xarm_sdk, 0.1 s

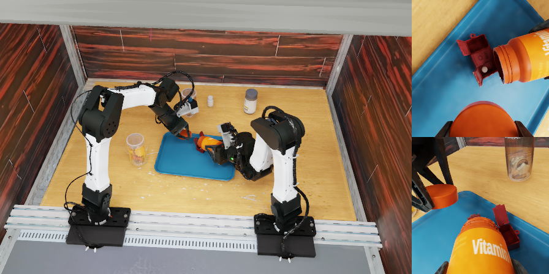R 299 -59 75, 62 72 -30, 69 -69 -22, 54. L 331 51 98, 3 -51 -86, -80 -52 29, 53. Camera -606 -72 1093, 68 3 -73, 5 -100 1
right.set_servo_cartesian([298.6, -58.6, 74.6, -143.2, -68.0, 10.2])
right.set_gripper_position(497)
left.set_servo_cartesian([331.3, 51.5, 97.6, 161.5, -25.3, -48.8])
left.set_gripper_position(483)

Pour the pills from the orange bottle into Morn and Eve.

right.set_servo_cartesian([299.4, -58.7, 74.6, -126.1, -58.6, -8.8])
right.set_gripper_position(396)
left.set_servo_cartesian([331.4, 51.6, 97.5, 161.5, -25.3, -48.8])
left.set_gripper_position(389)
